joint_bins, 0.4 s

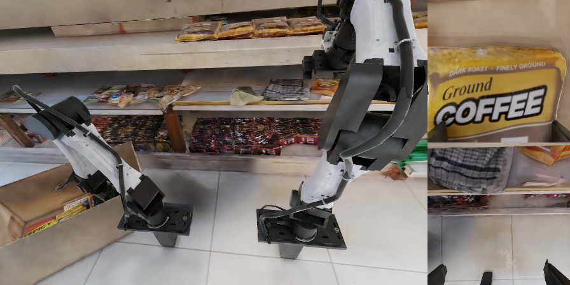R joints -14 78 99 -84 -5 -11, 278 -262 486, 48 -2 -88, -3 -100 1, 92. L joints 71 123 34 14 12 37, 127 474 44, 28 17 -94, 54 -84 0, 91. Camera -264 -36 736, 74 14 -66, 12 -99 -7

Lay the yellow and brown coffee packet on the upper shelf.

128 128 128 128 128 128 255 128 138 128 138 128 128 255
